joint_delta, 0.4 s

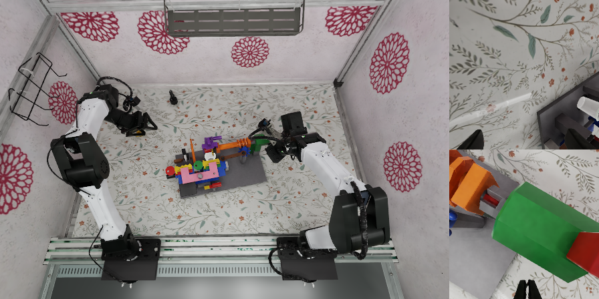R joints 11 89 59 -35 -14 -27, 341 -195 117, 36 31 -88, 66 -75 1, 0. L joints 10 128 108 -70 34 7, 442 281 100, 9 -55 -83, 0 -84 55, 69. Camera -42 -35 905, 44 1 -90, -1 -100 -2

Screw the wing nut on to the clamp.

R500500500500500501500 L485561611433358283501
